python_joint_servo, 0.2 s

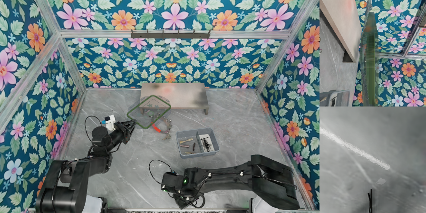R joints 74 101 55 -45 0 43, 72 -41 14, -1 -4 -100, 53 -85 2, 32. L joints -3 82 21 56 36 -88, 358 186 183, 77 -63 -10, 9 -6 99, 11. Camera -117 69 886, 63 0 -78, 0 -100 0
right.servo_j([1.293, 1.764, 0.953, -0.793, 0.006, 0.759])
right.gripper.move(0.032)
left.servo_j([-0.049, 1.431, 0.365, 0.973, 0.630, -1.530])
left.gripper.move(0.011)

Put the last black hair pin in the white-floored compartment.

right.servo_j([1.291, 1.770, 0.953, -0.760, 0.006, 0.757])
right.gripper.move(0.000)
left.gripper.move(0.000)
